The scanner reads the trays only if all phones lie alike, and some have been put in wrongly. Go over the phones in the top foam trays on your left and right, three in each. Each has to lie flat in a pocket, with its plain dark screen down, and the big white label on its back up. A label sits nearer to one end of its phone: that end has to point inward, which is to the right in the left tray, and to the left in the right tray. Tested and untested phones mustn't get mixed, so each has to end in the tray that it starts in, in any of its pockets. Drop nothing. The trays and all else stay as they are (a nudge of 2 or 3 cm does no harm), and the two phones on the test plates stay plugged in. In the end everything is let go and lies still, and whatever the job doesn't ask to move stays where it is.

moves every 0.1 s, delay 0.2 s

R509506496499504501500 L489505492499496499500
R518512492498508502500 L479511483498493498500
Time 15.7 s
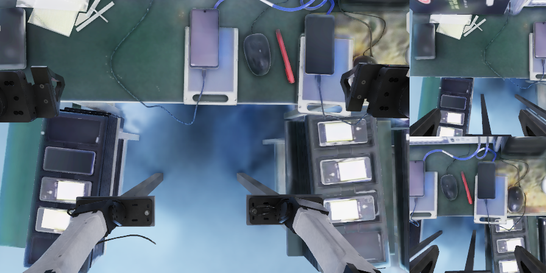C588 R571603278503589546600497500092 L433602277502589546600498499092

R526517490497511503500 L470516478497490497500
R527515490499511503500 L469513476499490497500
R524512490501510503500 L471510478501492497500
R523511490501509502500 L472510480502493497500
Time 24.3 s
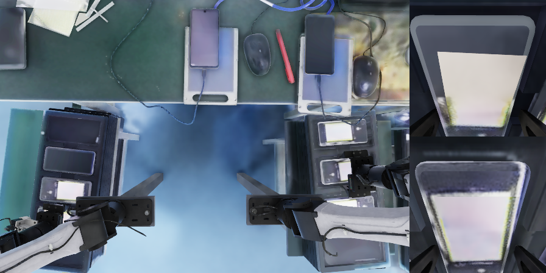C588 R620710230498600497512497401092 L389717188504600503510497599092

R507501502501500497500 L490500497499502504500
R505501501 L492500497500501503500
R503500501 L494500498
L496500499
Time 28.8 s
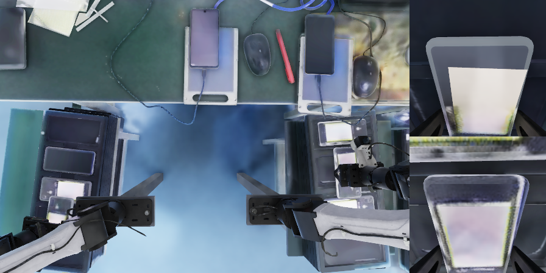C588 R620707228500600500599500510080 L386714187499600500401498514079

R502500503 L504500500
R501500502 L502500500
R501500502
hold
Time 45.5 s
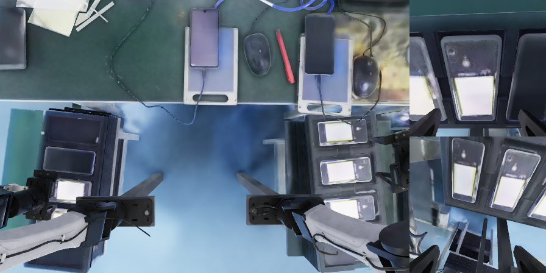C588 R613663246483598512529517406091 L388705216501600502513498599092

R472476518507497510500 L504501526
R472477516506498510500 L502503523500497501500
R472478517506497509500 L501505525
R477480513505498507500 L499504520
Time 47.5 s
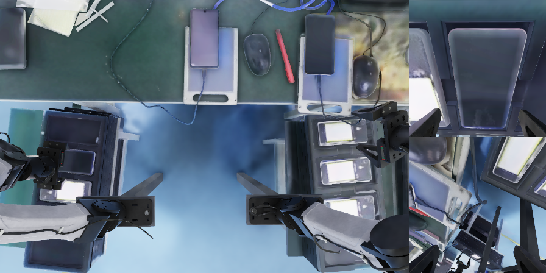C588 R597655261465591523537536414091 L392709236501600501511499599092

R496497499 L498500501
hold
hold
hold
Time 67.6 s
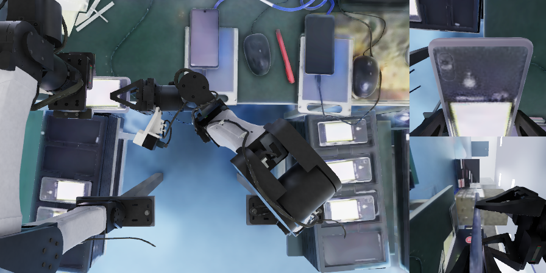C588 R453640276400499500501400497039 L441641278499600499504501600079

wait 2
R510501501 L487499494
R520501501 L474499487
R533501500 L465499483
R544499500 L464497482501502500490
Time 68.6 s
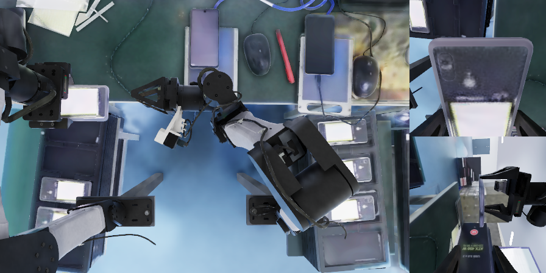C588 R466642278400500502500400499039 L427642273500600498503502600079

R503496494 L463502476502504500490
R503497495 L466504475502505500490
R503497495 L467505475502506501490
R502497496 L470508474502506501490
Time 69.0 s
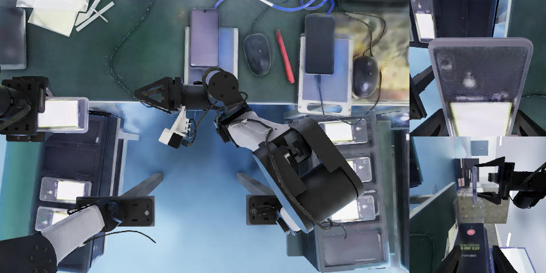C588 R466641277400499501501400498039 L414643265501600498502502600079

R501496498 L471510473503506501490
L472514472503505501490
L473517473503505502490
L477521476503505502490
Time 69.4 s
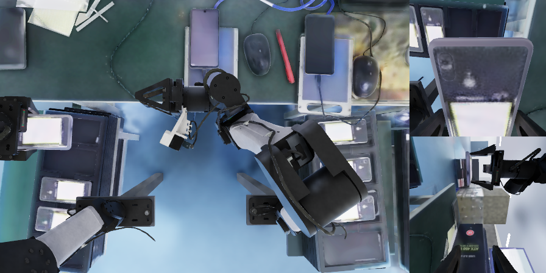C588 R467640276400499501501400497039 L404648255502600498503502600079

L479524478503506502490
L480528481503505502490
L481531483504505503490
L483535487504504503490
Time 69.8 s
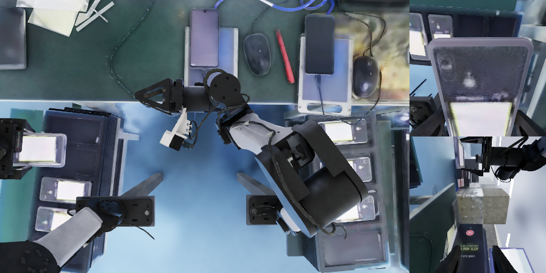C588 R467640276400499501501400497039 L398657246503600498505502600079

L484538490504504503490
L485541495503504503490
L485544497503503502490
L487547498502503502490
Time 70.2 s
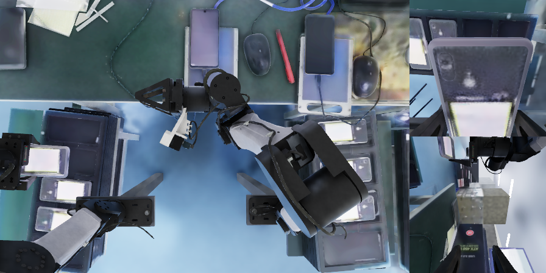C588 R467640276400499501501400497039 L395670239502600499508501600079

L487547499503502502490
L488547501503502503490
L488547502503502503490
L489548503503501503490
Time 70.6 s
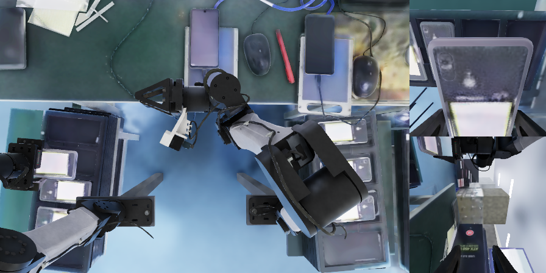C588 R467640276400499501501400497039 L394684237503600499510501600079

L489548503503501503490
L490533504503500503490
L491530504503500503490
L491527504503500503490
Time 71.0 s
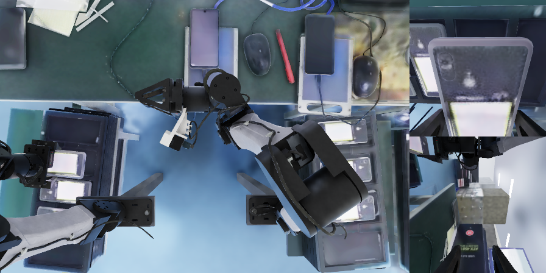C588 R467640276400499501501400497039 L394696237503600499511501599080

L494531502
L499524500
L499520500
L498517501
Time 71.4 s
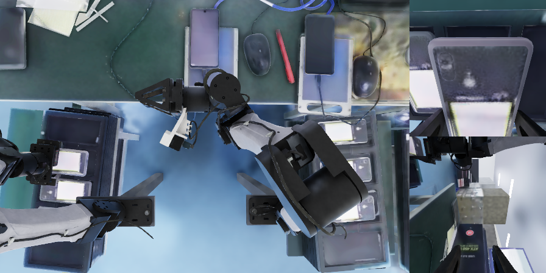C588 R467640276400499501501400497039 L392704238501600500512500599080

L499519500
L502518499
L502516498
L502515498
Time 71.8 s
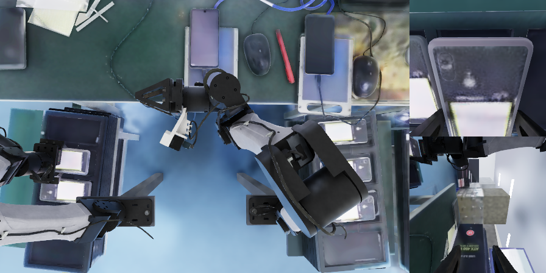C588 R467640276400499501501400497039 L391708238499600501512499599080

L502515498
L503515498500500498490
L503512497
L503509498
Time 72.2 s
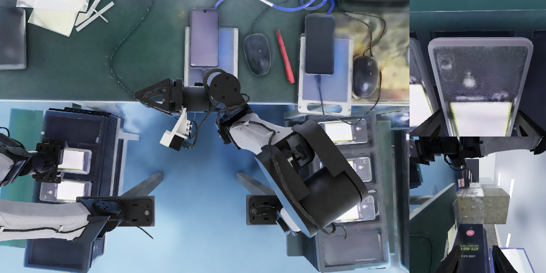C588 R467640276400499501501400497039 L391710238499600501512499599080

L502507498
L503507498
L503507498
L504506497
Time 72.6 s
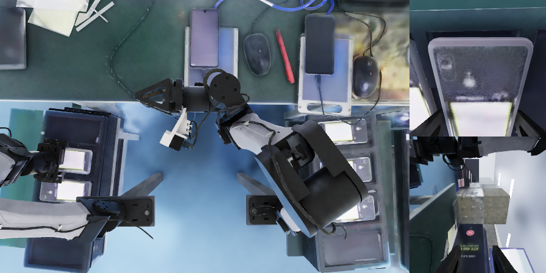C588 R467640276400499501501400497039 L391711239499600502512498599080

L504505498
L502502500
L501501501
hold
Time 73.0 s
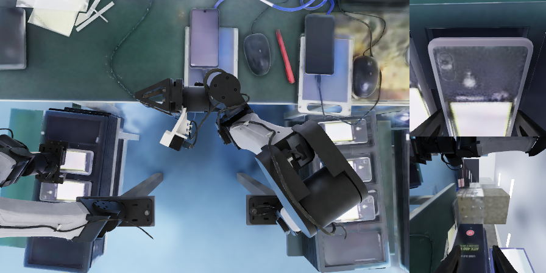C588 R467640276400499501501400497039 L391713238500600501512499599080

hold
L500504500
L500506500
L499509500
L498508500
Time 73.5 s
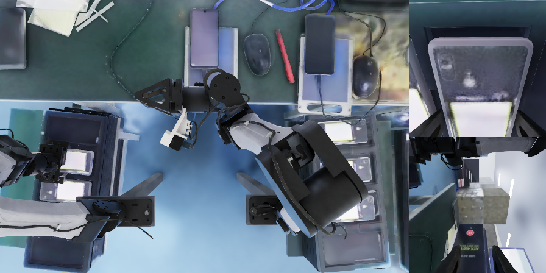C588 R467640276400499501501400497039 L392714237501600501512499599080

L497508501
L496506502
L496503503
L496501503
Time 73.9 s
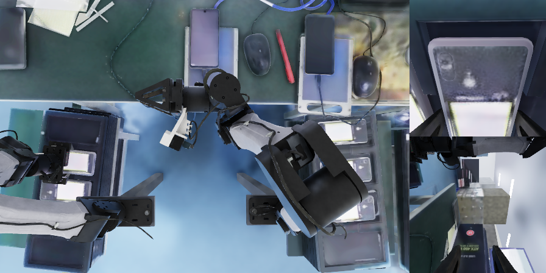C588 R467640276400499501501400497039 L392716236501600500512500599080

L497501502
L497501502
L497501502
L497501502
L497501502
L497501502
L497501502
L497500502
L497500502
L497500502
L497499502
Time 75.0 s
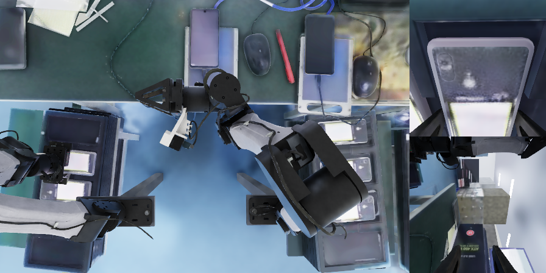C588 R467640276400499501501400497039 L392717236501600500512500599079

L497499502501499501514
L497499502501499501514
L498499502501499501511
L503499499
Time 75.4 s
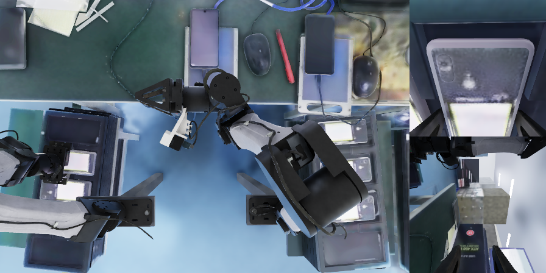C588 R467640276400499501501400497039 L390717237500600501512499599092

L506499497
L507499497
L507490496
L507481496
L506467496
L505454497
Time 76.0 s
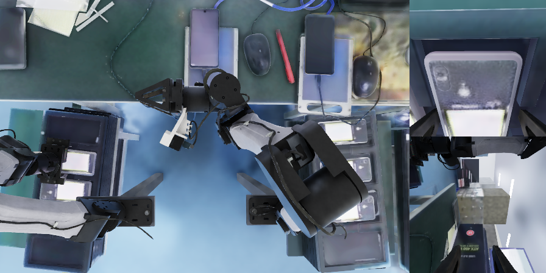C588 R467640276400499501501400497039 L390716238499600502512498599092

L507447496
L512444493498500496500
L514462492497500494500
L513478492497500494500
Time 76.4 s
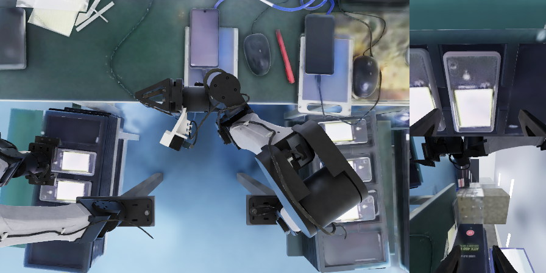C588 R467640276400499501501400497039 L388702239495600505512496599092

L511491494497500494500
L508494496497500496500
L504494498
L502494499
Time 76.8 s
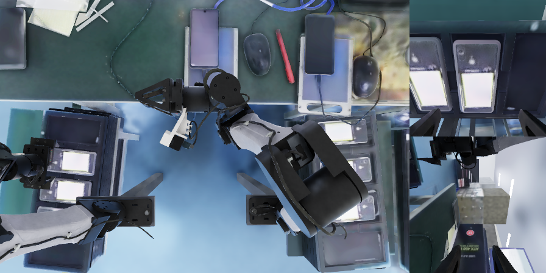C588 R467640276400499501501400497039 L390698237499600502511498599092

L500494500
L499495501
L498496501
L498497501
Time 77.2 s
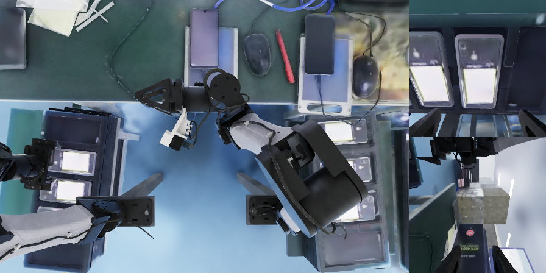C588 R467640276400499501501400497039 L391697237501600501511499599092

L498499500
hold
hold
hold
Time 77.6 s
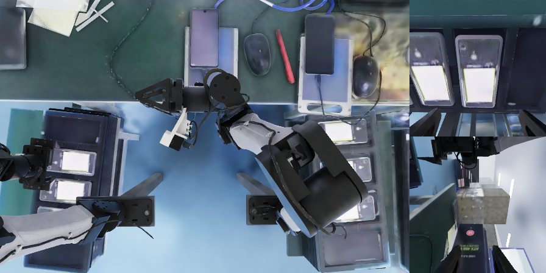C588 R467640276400499501501400497039 L391696237501600501511499599092

hold
hold
hold
hold
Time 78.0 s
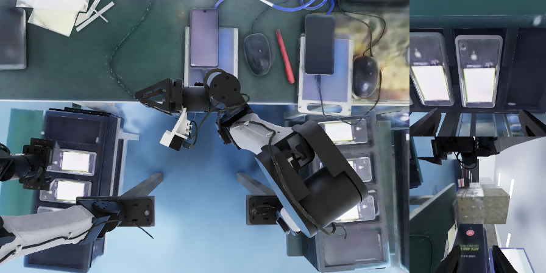C588 R467640276400499501501400497039 L391696237501600501511499599092

hold
hold
hold
hold
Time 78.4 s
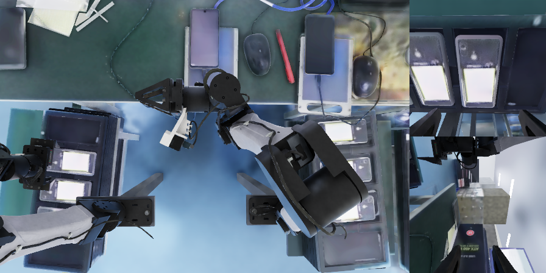C588 R467640276400499501501400497039 L391696237501600501511499599092

hold
hold
hold
hold
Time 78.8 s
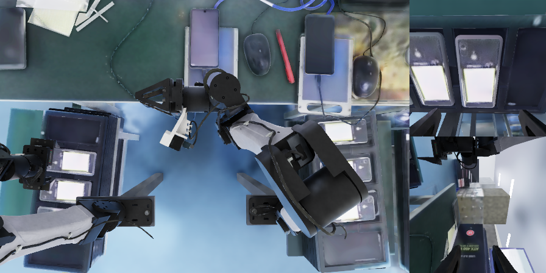C588 R467640276400499501501400497039 L391696237501600501511499599092

done
